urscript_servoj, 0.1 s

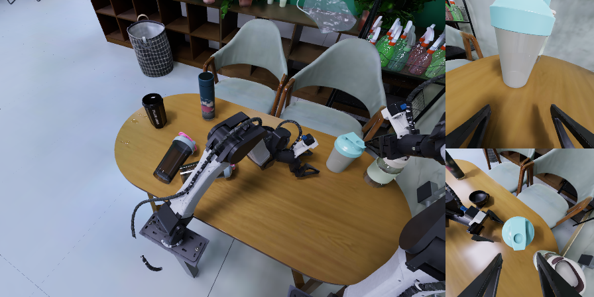R joints -10 109 100 -49 -36 -44, 479 -220 215, 52 50 -69, 70 -72 1, 54. L joints -23 138 73 46 42 6, 470 -88 35, 37 -89 -25, -90 -42 14, 92. Camera -119 3 714, 56 28 -78, 46 -89 0
servoj([-0.1757, 1.9059, 1.7464, -0.8602, -0.6213, -0.7701]) # right
rq_move(106) # right
servoj([-0.4014, 2.4079, 1.2658, 0.7953, 0.7411, 0.0969]) # left
rq_move(4) # left

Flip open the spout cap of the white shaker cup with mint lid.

servoj([-0.1788, 1.9251, 1.7662, -0.8878, -0.6605, -0.7938]) # right
rq_move(107) # right
servoj([-0.4214, 2.4394, 1.2556, 1.0570, 0.6729, 0.0489]) # left
rq_move(1) # left
